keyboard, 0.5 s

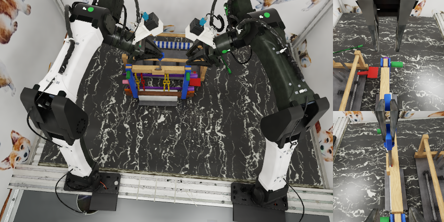R 78 519 413, -82 58 0, 3 3 100, 32. L -21 502 414, 86 50 -3, -2 -3 -100, 7. Camera 801, 1 92 40, 100 -1 0

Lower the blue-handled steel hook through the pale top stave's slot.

L> d1 f6 w1 k1 x7
